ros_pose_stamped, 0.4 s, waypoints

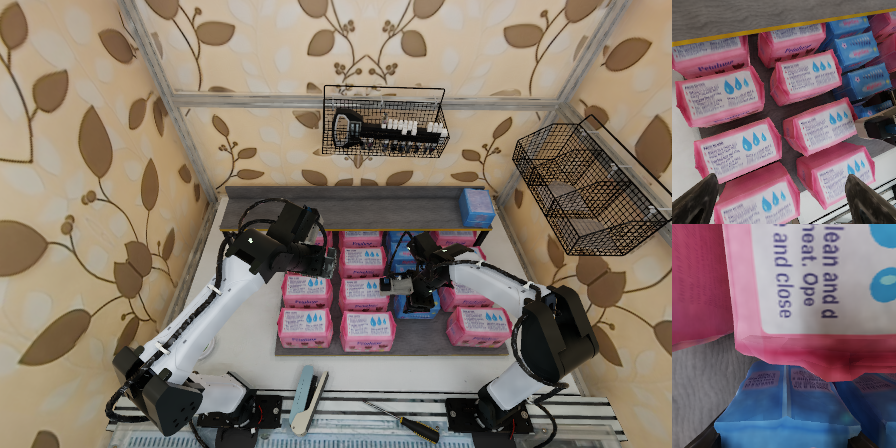R 267 -126 75, 1 30 -95, 100 1 1, 57. L 279 122 263, 46 -33 -83, -30 -93 20, 92. Camera -123 69 882, 64 1 -77, 1 -100 0
right_pose: {position: {x: 0.2668, y: -0.1257, z: 0.0752}, orientation: {x: -0.693, y: -0.704, z: -0.111, w: 0.105}}
right_gripper: {position: 0.0573}
left_pose: {position: {x: 0.2790, y: 0.1223, z: 0.2625}, orientation: {x: 0.948, y: -0.120, z: 0.260, w: 0.141}}
left_gripper: {position: 0.0921}

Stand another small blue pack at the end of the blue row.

right_pose: {position: {x: 0.2647, y: -0.1282, z: 0.0743}, orientation: {x: -0.699, y: -0.700, z: -0.100, w: 0.106}}
right_gripper: {position: 0.0160}
left_pose: {position: {x: 0.2793, y: 0.1198, z: 0.2622}, orientation: {x: 0.946, y: -0.121, z: 0.262, w: 0.146}}
left_gripper: {position: 0.0923}
